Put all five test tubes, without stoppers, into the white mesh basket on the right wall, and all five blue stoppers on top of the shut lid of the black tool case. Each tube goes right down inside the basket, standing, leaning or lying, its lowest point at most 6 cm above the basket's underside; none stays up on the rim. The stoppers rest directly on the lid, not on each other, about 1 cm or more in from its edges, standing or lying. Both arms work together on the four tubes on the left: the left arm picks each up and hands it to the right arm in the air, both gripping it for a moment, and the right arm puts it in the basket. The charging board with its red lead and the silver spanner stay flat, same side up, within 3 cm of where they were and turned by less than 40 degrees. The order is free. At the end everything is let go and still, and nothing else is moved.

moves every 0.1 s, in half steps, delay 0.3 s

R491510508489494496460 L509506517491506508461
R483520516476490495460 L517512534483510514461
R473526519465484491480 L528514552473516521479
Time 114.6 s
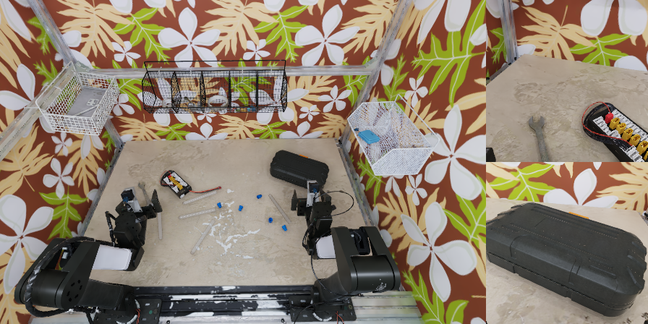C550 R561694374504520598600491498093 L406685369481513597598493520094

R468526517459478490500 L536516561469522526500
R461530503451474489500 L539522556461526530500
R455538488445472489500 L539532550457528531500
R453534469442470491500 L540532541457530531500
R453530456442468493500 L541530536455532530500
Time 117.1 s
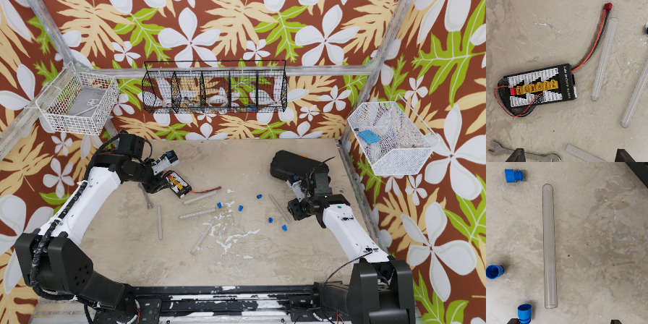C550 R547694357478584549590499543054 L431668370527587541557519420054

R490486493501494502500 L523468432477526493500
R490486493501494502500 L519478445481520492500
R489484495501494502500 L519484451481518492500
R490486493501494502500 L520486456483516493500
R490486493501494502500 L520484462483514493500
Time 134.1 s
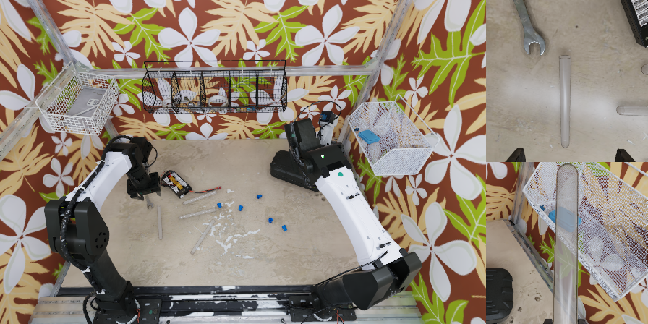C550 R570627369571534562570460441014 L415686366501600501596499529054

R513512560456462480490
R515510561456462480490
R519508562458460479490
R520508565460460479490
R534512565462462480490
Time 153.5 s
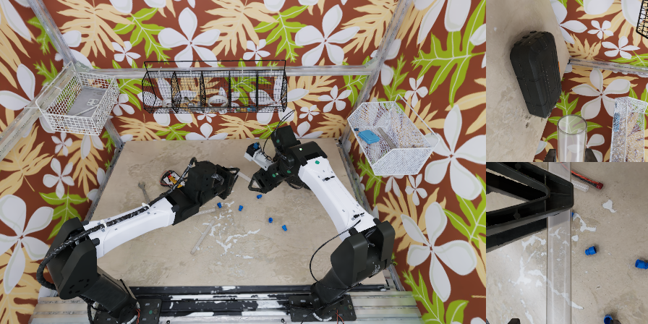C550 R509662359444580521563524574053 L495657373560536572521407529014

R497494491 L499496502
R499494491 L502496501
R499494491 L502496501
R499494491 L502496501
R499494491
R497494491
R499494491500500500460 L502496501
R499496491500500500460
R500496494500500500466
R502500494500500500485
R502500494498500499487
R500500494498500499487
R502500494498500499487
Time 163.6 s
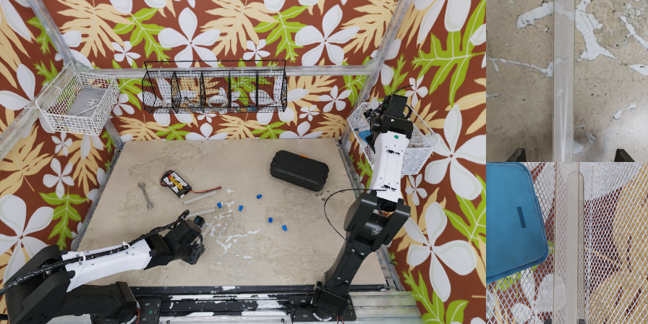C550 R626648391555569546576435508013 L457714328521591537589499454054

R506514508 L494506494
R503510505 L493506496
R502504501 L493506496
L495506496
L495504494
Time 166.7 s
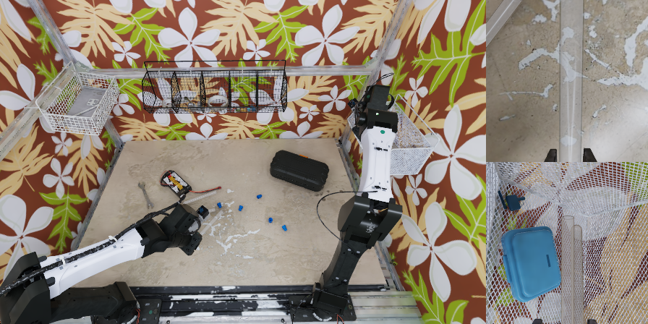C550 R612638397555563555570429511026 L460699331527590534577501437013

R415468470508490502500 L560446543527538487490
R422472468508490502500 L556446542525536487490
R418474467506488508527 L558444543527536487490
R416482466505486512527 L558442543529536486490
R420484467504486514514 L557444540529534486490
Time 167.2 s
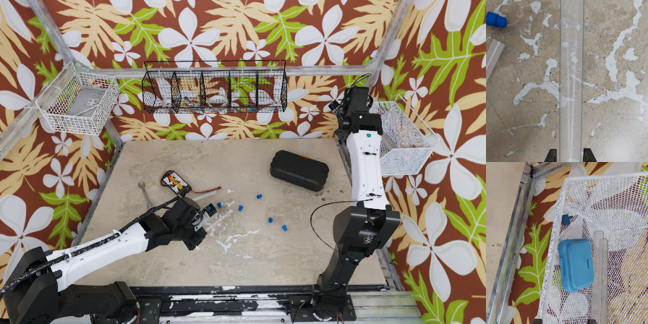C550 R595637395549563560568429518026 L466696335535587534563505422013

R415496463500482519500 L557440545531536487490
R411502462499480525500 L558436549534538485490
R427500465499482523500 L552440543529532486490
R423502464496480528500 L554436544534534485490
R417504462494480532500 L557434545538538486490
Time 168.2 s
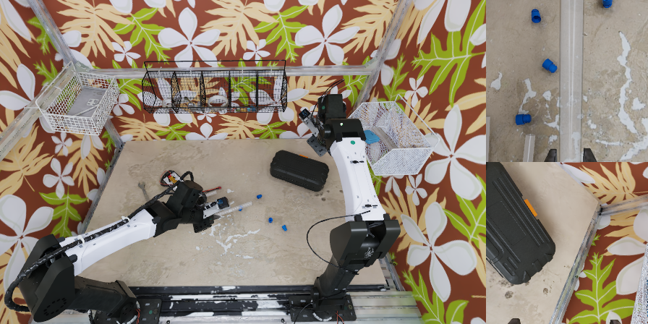C550 R567643390519575564575447539053 L478687346553576537528526408013

R399504427481476540500 L554418548554544489490
R402498424479476540500 L552418547554542489490
R403498420479478542500 L549416546555542490490
R406496412477478541500 L545418543555540490490
R409492409475478540500 L544420541557538490490
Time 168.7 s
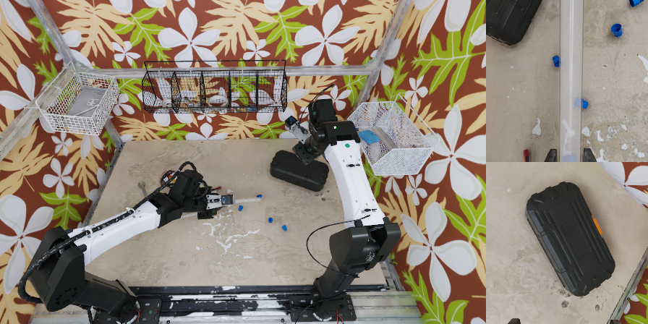C550 R550648383493582557577469555053 L484680354564566540506547412013

R410486405475480540500 L542420540557538490490
R412486404473480540500 L542420540557536490490
R413486400471480539500 L538418541559536491490
R416484399469480539500 L536418538559534491490
R414500411472484535500 L534420533559532491490
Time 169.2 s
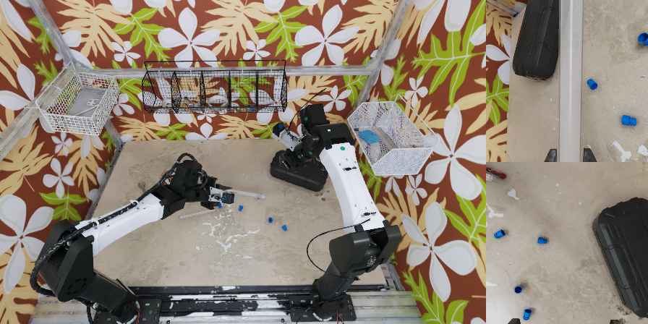C550 R534650372468585543573494568053 L488673362573554541489569428013

R418514427476488530500 L530424530555530492490
R432514443482492524500 L528432525547526491490
R444510470492496519500 L526436525541522490490
R457504485500498515500 L525438522537518488490
R462504488501498511500 L523442522533516489490
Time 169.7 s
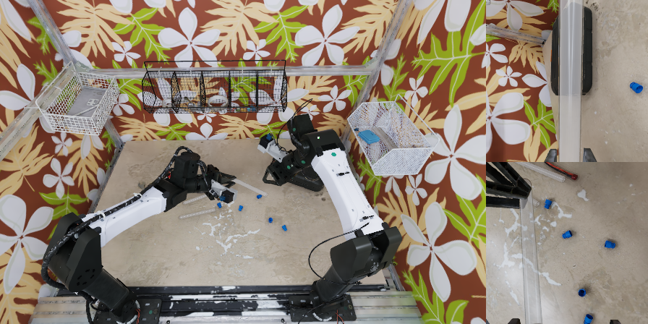C550 R519654359450583524565518574053 L491667368580543542479586453013

R472492487503498509500 L520446517526512489490
R476488489503500509500 L516454509517508491490
R478492489504500507500 L513462500511506493490
R477494487502498507500 L511468497506504494490
R479492485502498507500 L510468495506504494490
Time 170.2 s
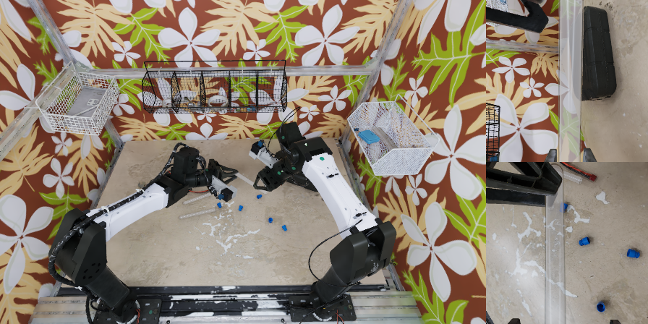C550 R513660359446582521564523573053 L493663372584536541476592467013

R481490486503498505500 L510470495506504494490
R483494486 L510470495506504494490
R481494486 L509470497506504494490
R487492488 L509470497506504494490
R490488486 L510470495506504494490
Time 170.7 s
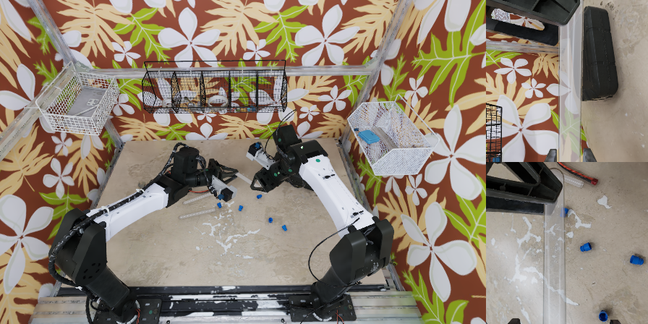C550 R510663360445581521563524574053 L493663372584536541476592468013

R494486486 L510470495506504494490
R495486484 L510470495506504494490
R495488484 L510470495506504494490
R495488484 L509470497506504494490
R495488484 L509470497506502494490
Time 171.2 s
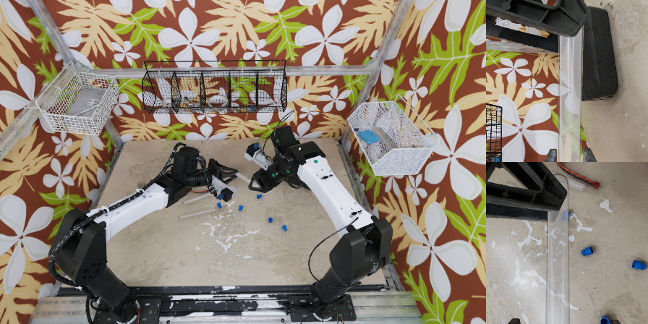C550 R509663360445580521563524574053 L493663372584536541476592468013

R495488484 L507470498506502494490
R495488484 L507470498506502494490
R496488484 L504470501506502494490
R498488485 L506470500506502494490
R498488485 L506470500506502494490
R498488485 L507470498506502494490
R498488485 L506470500506502494490
R498488487 L506470500506502494490
R499490489 L506470500506502494490
R500496492 L506470500506502494490
R500500494 L506470500506502494490
R500500494 L504472499504500495490
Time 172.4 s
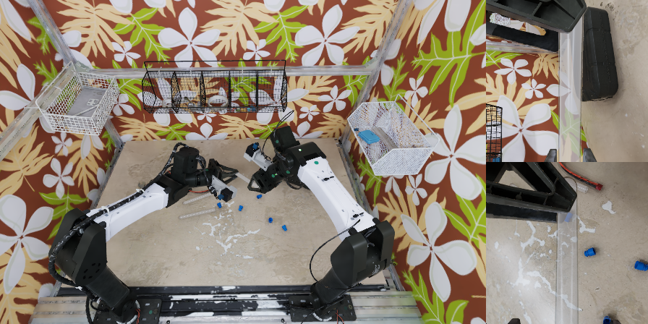C550 R508662359444580522563524574053 L493663372584536541476592468013

R500500494 L504476501504500495490
R502500494 L502482501
R502500494 L501486498
R501500496 L501488498
L501488498
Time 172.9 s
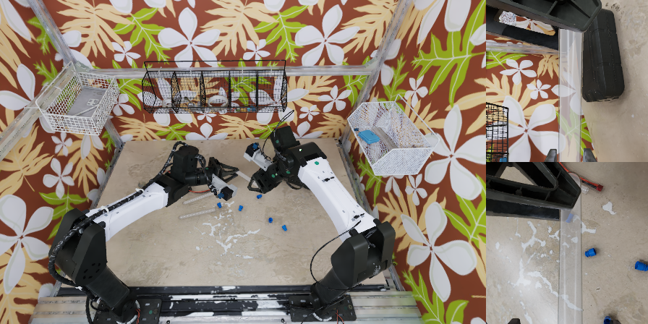C550 R508662359444580522563524574053 L493661372585534541478593470013

L501488498
L501488498
L501490498
L501490498
L501492498
L501496498
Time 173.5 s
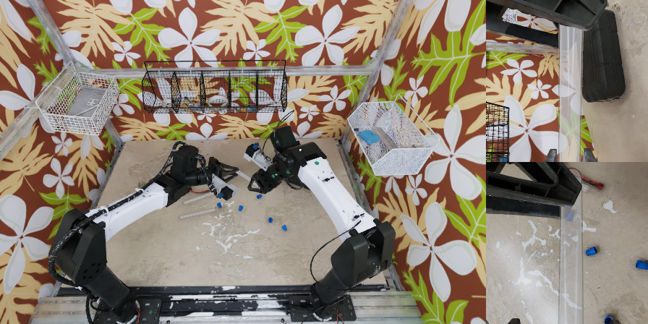C550 R508662358444580521563524574053 L493661372585533541478593470013

hold
hold
R498498499501500502460
R500498500501500502460
R500498500501500502465
R496498499499500502485
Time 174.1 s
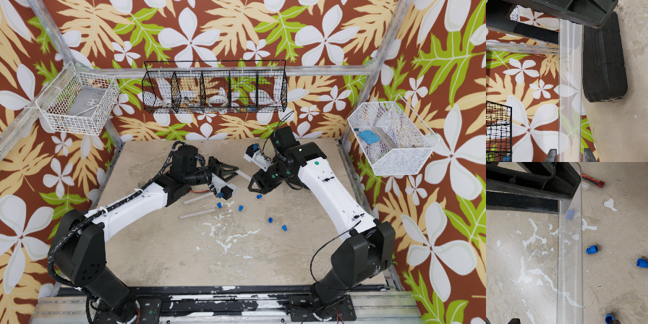C550 R508662358444580521563524574044 L493660372585533541479593470013

R496498499499500502486
R496500499499500502486
R496498499499500502486
R496498499
R496500499
R496498499
R496500499
R496500499
R496500499
R496500499
R496500499
R496500499
R496500499
R496500499
R496498499
R496500499
L499500502500500500532
L499500502500500500532
L500500500500500500523
R501500504
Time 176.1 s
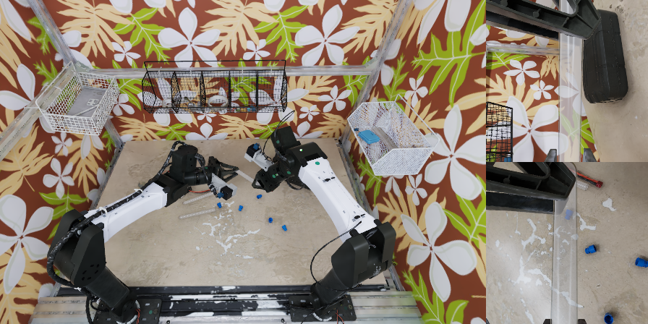C550 R509662358444580521563524574014 L493659372585532541479593470016

R503500505
R503500505 L501504498
R528498519505500497490 L472498489496500501500
R555496533506502495490 L444492479495500503500
R560496535506502495490 L435494474493500504500
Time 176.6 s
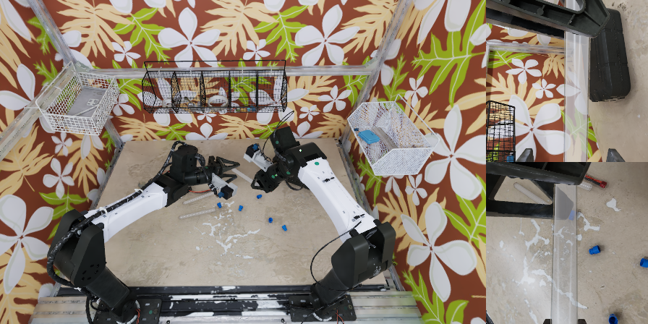C550 R508662358443580521563526573014 L494659372585532542479593471043

R568490544510508488490 L432526481481496507511
R565490547512508483490 L440564492469492511511
R566492552511512478490 L446594498460490515506
R577492557513516472490 L448602501454488515500
R586494560512522468490 L449598503452484514500
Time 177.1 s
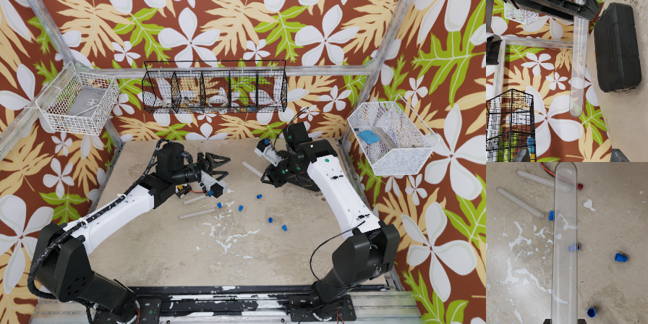C550 R517659363445579527567522571014 L486651370584529545482595473051

R582496552510520467490 L453594502454484513500
R585494551510522467490 L451598502452482513500
R592492549511524466490 L449602503452480513500
R588494546510524467490 L451602502452482513500
R593490543508526467490 L448608499450480514500
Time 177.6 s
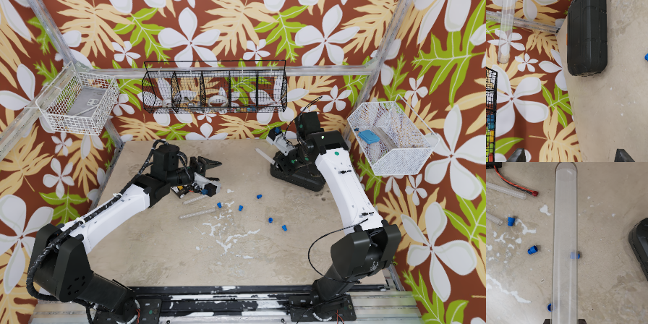C550 R528654372457581540575507566014 L478660371579541546481587455054

R598488543508526467490 L447612496447480515500
R595486540508526467490 L449608495450480514500
R598486534506526466490 L446608492450478514500
R601482531506528466490 L445604489450478514500
R598484530506526468490 L447602488452480513500
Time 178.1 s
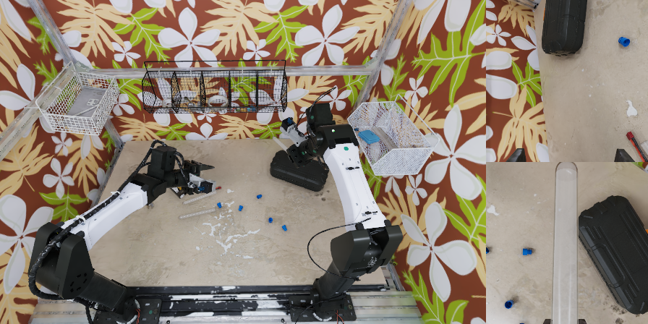C550 R542649379476581553584491554014 L470668373571552547484577438054

R601482525506528466490 L445604483450478512500
R602480521504528466490 L444602479448478511500
R599480520504528468490 L445598475450478512500
R604476517504530468490 L444598472448478511500
R607478514501532469490 L443598468448478511500
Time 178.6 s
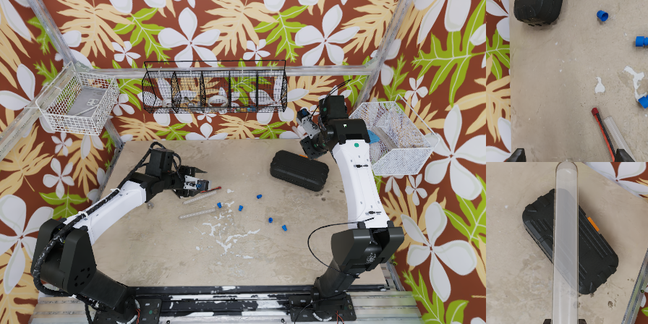C550 R556643384495579561589475539014 L463676373563563545490564424054

R605478511501530469490 L445596467450478512500
R610482511501532471490 L447592463450478512500
R613486507498532472490 L446590458448478511500
R617486509498532472490 L445590456449478509500
R587494508496524478490 L455578461456484507500
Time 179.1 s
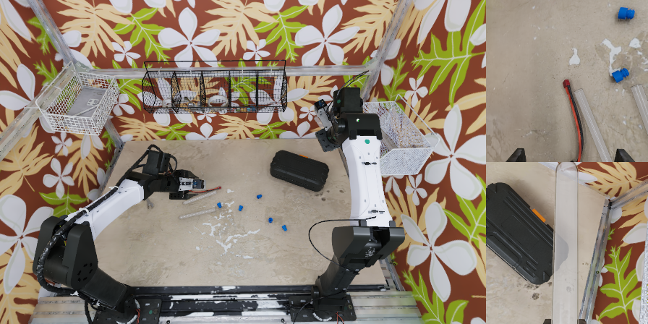C550 R572636386516574565589461523014 L455684372555573541499549413054

R587502508495522482490 L457576457458484508500
R594504508495522484490 L456576453455484509500
R612504511496526484490 L451580449451480510500
R589506509496522486490 L458574454456484507500
R585512509495518488490 L458572452456484507500
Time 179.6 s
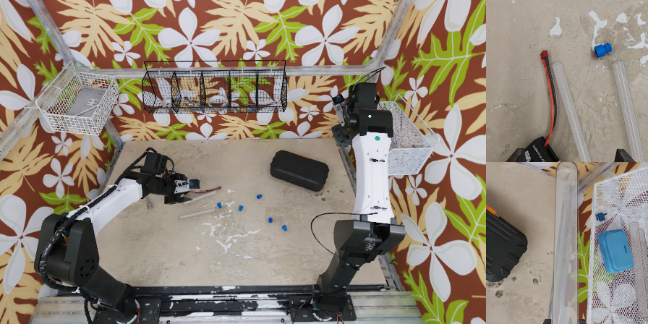C550 R587632387531571563588453509014 L449689370548581535508536407054

R591512509495518488490 L456568447456482507500
R607512512497520489490 L451570443451480508500
R588512512497516489490 L460566448458484508500
R581524510494514494490 L465578443454486507500
R576528511493512496490 L470584441455486505500
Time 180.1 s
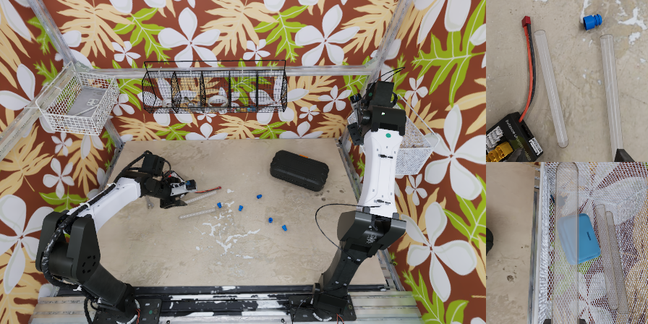C550 R602633387540570559587451499014 L443694367542586528518523404054

R572530510492510498490 L470584441456486505500
R564542503489508501490 L481586446461490503500
R546546501487504502490 L491580455470496501500
R532544504486502504490 L497578461475498501500
R526540504487502502490 L500564466477500499500
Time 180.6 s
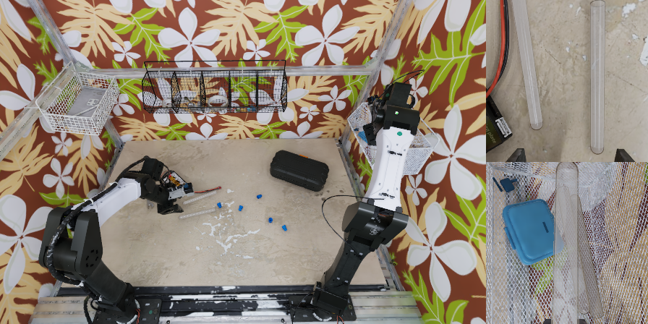C550 R615636388546571553586450492014 L439701363537591520525511404054

R525540501487502502490 L501556471482500499500
R523536499487502502490 L501552471482500499500
R524534497489502503490 L502554467482502499500
R526536497487504502490 L502556465480502498500
R525538499487502502490 L505556464480504498500
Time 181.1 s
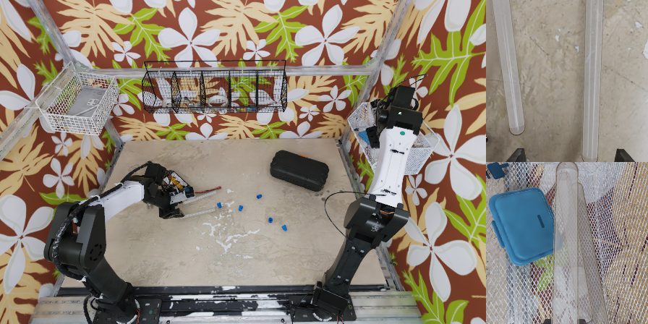C550 R618641388543575551588453494014 L438708362537592517528507404054

R523538499487502502490 L507554464480504498500
R523534499489502501490 L507550463480504498500
R521526498490502499490 L505546462480504498500
R521524498490502499490 L502540461480502498500
R521524498490502499490 L499538462480502498500
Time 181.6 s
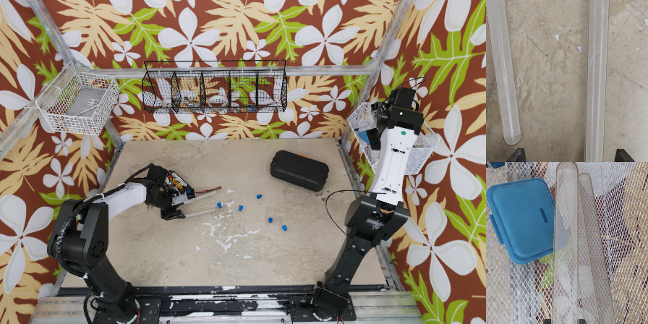C550 R618644388541577549590456495014 L439711363537591517527507404054

R521522498490504497490 L500538460480502498500
R521522498492504498490 L500538460480502498500
R521520498492504498490 L500538458480502498500
R521520498492502498490 L500538458480502498500
R521520498492502498490 L500536460480502498500
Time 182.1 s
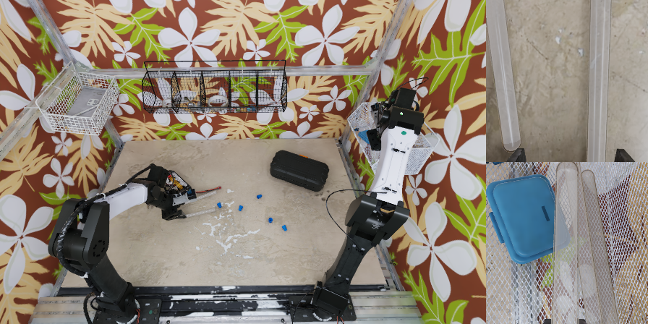C550 R619645388540578548590456496014 L439712363537591518527508404054

R521520498492502498490 L500536460480502498500
R521520498492504498490 L500534460480504498500
R521520498492504498490 L500534460480504498500
R519518500492504498490 L500534460480504498500
R517516499493502496490 L500534460480504498500
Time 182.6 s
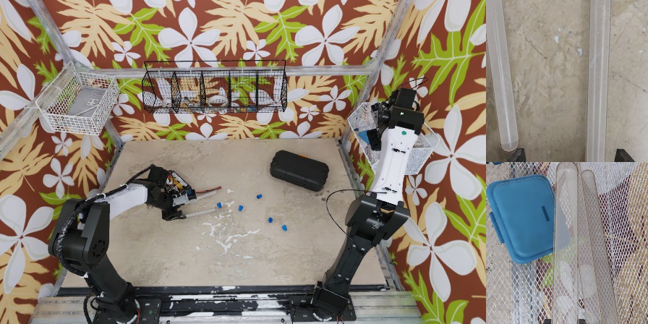C550 R619645388540578548590457496014 L439712363537591518528508404054

R515514498493502496490 L500534460480504498500
R515512498495502496490 L499532462480502498500
R515512498495502496490 L499522468484502499500
R515512498495502496490 L501510482490502499500
R515512498495504496490 L501502490
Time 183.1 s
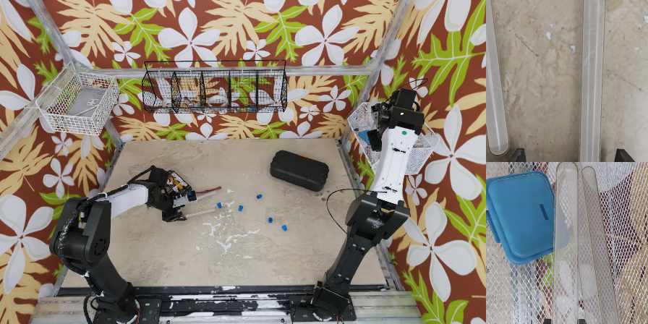C550 R619646388540579547590457496014 L439714361537592514527504404054

R515510498495504496490 L500502492
R515510498495504496490 L500502494
R513510498495502496490 L501502496
R513510500495502496490 L501502496
R513512500495502496490 L501500496
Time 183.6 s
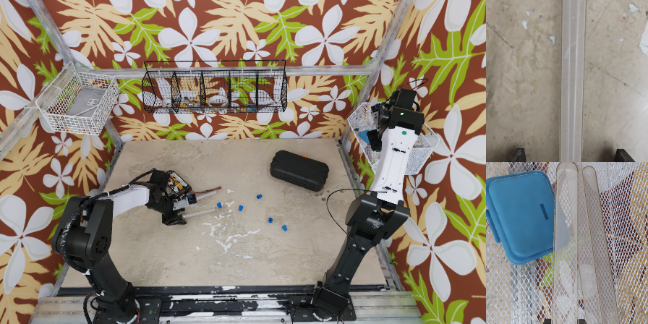C550 R619646388540579547590457496014 L439716359537592510527499404054

R513510498495502496490
R513512500494502498490
R513510500494502498514 L501500496499502498460
R513510498495502496513 L501500498499502498460
R515512498495504496511 L501500498498500499465
R513512498495504496500 L499500498498500499485
R513510498495504496500 L499500498498500499488
R513510498 L499500498500500500488
R513510498 L501500498500500500488
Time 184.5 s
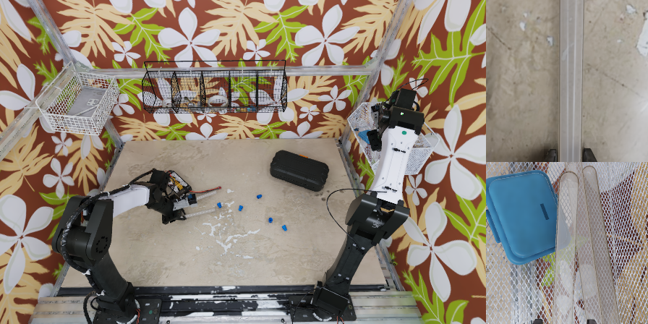C550 R619646388540579547590457497026 L440716358538592510526499404013

R513510498
R513510498
R504478501504502489500 L501466498
R495444503513502479500 L502430501
R470432503517498478500 L511408512509506499490
R443422501519494481500 L522396524520512496490
R429418499519492481500 L530402524525516493490
R424430495515490486500 L535426521525518493490
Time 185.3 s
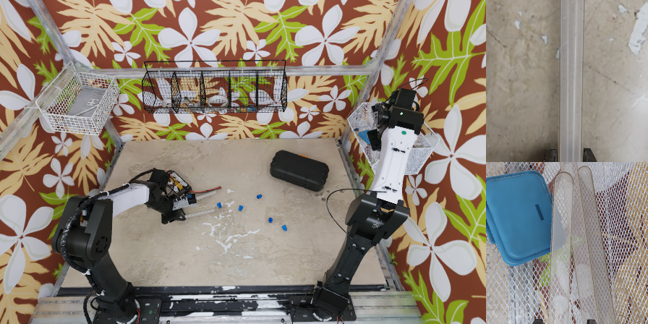C550 R619645388542578547589455496026 L440714358537592507526497404013

R426454490509492490500 L539444524527520494490
R424468489506492495500 L541450529530522492490
R451478489506496495500 L532454531528516492490
R448480486504494499500 L534448538532516491490
R441484480502492501500 L538446541536516490490
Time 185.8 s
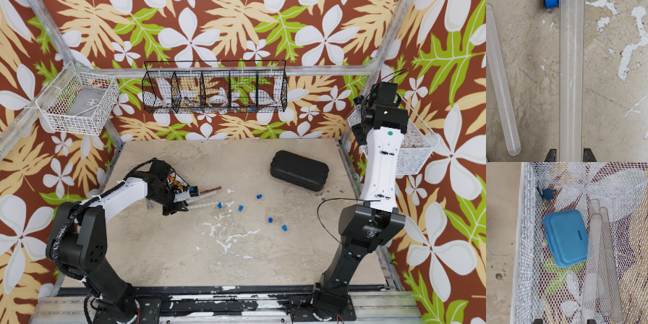C550 R603636389541572556586449502026 L445703361540591513517506402013

R422482480503488503500 L547440544539520489490
R439484479501490502500 L538442539535516490490
R440492477500490506528 L538438539536516490490
R436500476499486510528 L541434542539518489490
R418508475495480515514 L548428542541520488490
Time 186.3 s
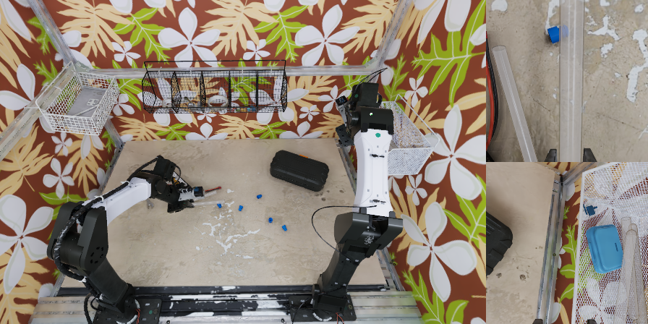C550 R589635389534572560586450511026 L450701364545588518508517402013

R406510473494476519500 L555422544546522487490
R406512473493474523500 L558418543548524486490
R418514473494478521500 L554418542546522485490
R419516471493478523500 L555412540546522485490
R414516467490476524500 L557408538549522484490
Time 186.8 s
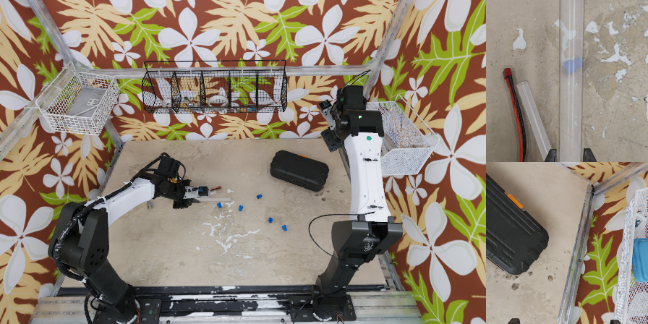C550 R575637386522576561587457523053 L457698367550583525498530405013

R422510468493478523500 L554410535546520485490
R419510463490476524500 L557408532547520483490
R417512458490476526500 L558404530549522484490
R424508460490478524500 L552404529546520485490
R420508454488478526500 L555398525549520484490
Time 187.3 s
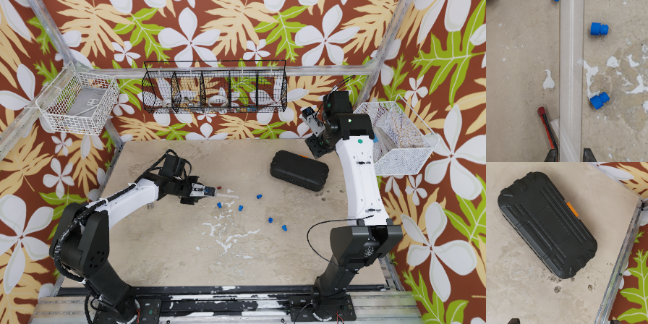C550 R560641382502582558587470539053 L465692370558575531487547412013

R419506450487476528500 L558394524551520482490
R427506450486478525500 L552398522547518483490
R425506444485478527500 L555394519550520482490
R420504440485476529500 L556390515550520482490
R428504442486478525500 L550392513548518481490
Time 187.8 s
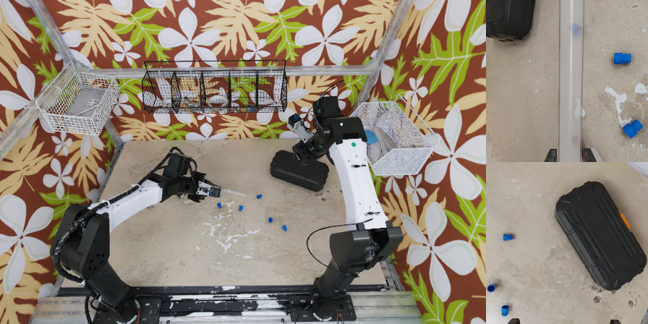C550 R546645376482584551583486553053 L474686372566566536479562424013

R427500438484478526500 L553386510550520480490
R426498433483478528500 L552382508552520480490
R434498436482480524500 L548386506550518480490
R430506437482480524500 L549382503550518480490
R426514442482480524500 L548380500550518480490
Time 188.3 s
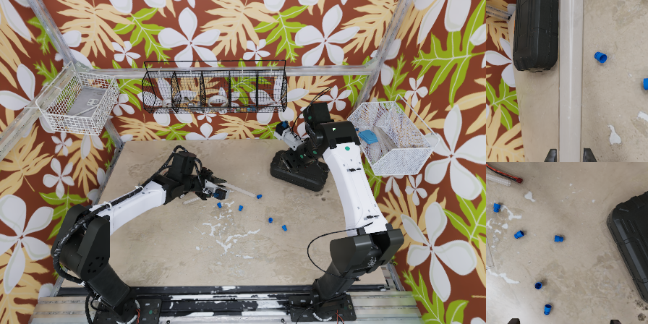C550 R533647368463584539576503565053 L482679372574556538475575439013

R427520446482482524500 L544382499548516479490
R433526467490488520500 L539382497546514479490
R444526485497494516500 L532384497542512477490
R453524496501496511500 L526388497538510478490
R464508501505498510500 L519398500533508481490
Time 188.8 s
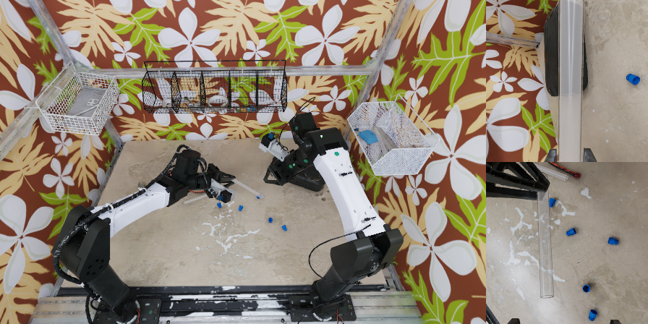C550 R520652358449583523566520573053 L491671371581545538473586457013

R471504506506500508500 L509418505525502487490
R475506505504500507500 L502432507518498489490
R478506504505500506500 L498442508515496492490
R480504502505500506500 L495448509513496491490
R483500501 L495448509512494493490
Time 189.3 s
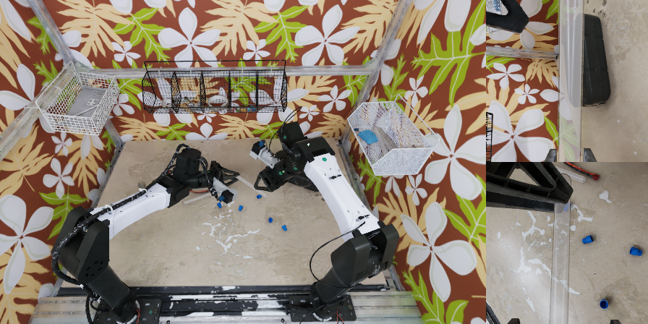C550 R513659357446581520563524574053 L494666371585537537475591466013

R485500500 L495448509512494493490
R485500500 L495448509512496493490
R485504500 L495448509512494493490
R488502498 L495448509513494491490
R492498500 L497446510513496491490
